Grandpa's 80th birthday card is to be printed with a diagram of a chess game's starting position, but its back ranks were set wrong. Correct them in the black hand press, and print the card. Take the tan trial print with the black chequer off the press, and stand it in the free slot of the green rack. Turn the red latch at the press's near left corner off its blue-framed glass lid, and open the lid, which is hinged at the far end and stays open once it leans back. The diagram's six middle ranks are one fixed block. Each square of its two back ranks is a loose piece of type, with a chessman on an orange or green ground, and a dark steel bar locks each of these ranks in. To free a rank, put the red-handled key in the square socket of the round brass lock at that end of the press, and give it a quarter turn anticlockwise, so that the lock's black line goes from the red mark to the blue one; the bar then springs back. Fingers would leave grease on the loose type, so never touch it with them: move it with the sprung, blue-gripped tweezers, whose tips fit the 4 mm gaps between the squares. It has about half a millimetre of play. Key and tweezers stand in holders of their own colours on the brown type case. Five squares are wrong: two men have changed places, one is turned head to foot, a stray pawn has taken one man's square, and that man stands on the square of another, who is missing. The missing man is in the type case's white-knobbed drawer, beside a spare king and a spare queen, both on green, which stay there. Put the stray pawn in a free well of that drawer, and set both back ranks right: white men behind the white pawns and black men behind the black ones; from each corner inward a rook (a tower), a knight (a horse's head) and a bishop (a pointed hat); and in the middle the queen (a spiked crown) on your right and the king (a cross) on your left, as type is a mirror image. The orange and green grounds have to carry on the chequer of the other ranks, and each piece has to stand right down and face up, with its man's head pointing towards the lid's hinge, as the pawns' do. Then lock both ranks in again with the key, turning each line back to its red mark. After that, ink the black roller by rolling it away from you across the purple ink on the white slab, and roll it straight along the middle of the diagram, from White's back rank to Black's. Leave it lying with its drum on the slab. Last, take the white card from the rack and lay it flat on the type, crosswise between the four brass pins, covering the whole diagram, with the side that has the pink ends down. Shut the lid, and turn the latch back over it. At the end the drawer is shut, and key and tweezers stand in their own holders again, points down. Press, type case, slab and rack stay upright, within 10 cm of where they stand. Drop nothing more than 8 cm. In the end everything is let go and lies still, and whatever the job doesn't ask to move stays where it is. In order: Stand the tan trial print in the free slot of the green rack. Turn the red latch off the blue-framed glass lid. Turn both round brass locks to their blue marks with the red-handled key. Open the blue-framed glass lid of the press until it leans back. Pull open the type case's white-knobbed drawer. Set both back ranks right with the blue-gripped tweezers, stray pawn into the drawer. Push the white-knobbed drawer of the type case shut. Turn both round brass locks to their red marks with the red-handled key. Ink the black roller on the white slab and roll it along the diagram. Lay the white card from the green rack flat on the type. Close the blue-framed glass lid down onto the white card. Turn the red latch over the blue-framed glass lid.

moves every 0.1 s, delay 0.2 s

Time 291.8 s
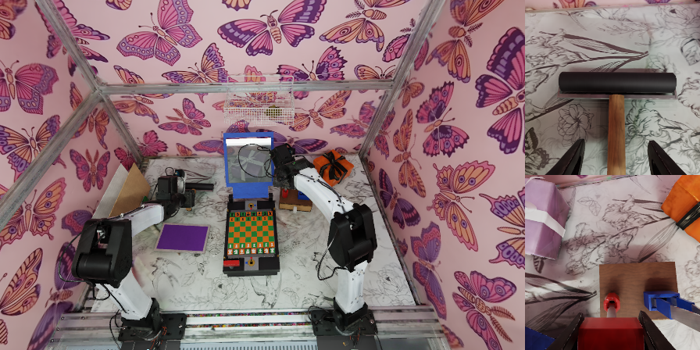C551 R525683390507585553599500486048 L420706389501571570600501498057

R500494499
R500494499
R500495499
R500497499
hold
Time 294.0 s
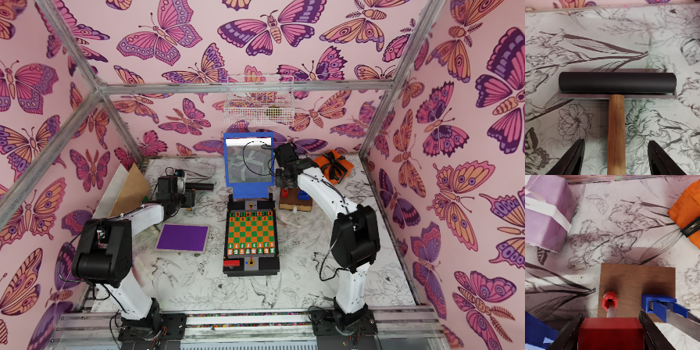C551 R525682390502585552600499497048 L420706389501571570600501498057

R497501502500491500490
R497501502500493501490
R496501501500495501490
R496501501500496502490
R497501501500497502490
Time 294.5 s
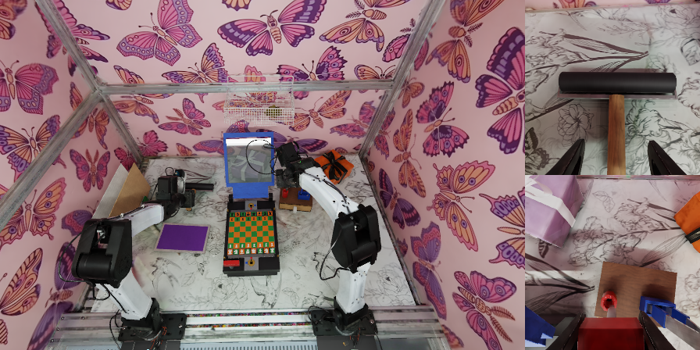C551 R525682390499586551600498506048 L420706389501571570600501498057

R498501501
hold
hold
hold
hold
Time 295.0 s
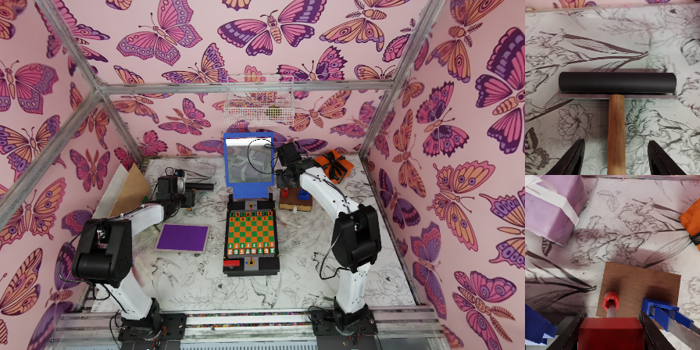C551 R525683390496586551600499508048 L420706389501571570600501498057

hold
R500502501
R500504502
R500507502499501499490
R500509502
R500512502497501498490
R500514502497501498490
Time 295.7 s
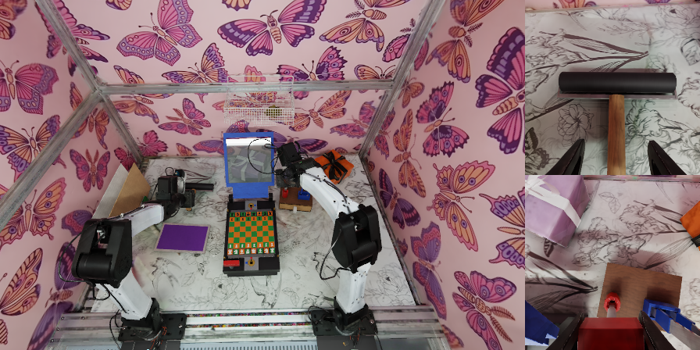C551 R524682390496586552600500509048 L420706389501571570600501498057

R500517502496501498490
R500519503496501498490
R500521504495500498490
R499523505495501498490
R499524505497500498490
R498521505499500499490
R499520504501500499490
R499519503501500499490
R500516501
